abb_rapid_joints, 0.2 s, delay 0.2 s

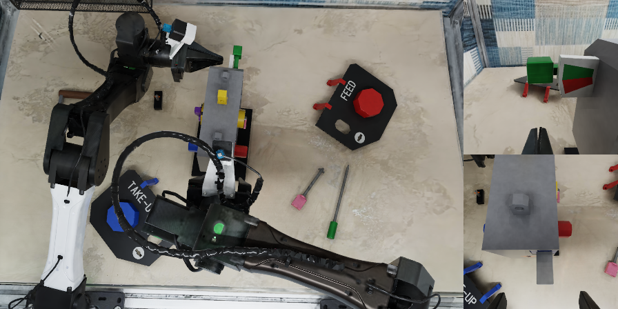R joints 70 101 93 -69 42 70, 227 6 218, 68 -6 -73, -8 -100 1, 61. L joints -12 150 109 41 85 0, 518 30 144, -10 -99 0, -99 10 0, 0. Camera 33 -11 1002, 30 0 -95, 3 -100 1
T_ROB_R: MoveAbsJ [70.3,101.0,93.0,-68.8,41.7,69.9], vmax, fine, tool0;
T_ROB_R: g_MoveTo 60.5;
T_ROB_L: MoveAbsJ [-11.7,149.7,108.5,41.3,84.6,0.4], vmax, fine, tool0;
T_ROB_L: g_MoveTo 0.0;

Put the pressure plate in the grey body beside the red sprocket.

T_ROB_R: MoveAbsJ [70.2,100.7,93.3,-68.8,42.5,70.1], vmax, fine, tool0;
T_ROB_R: g_MoveTo 62.2;
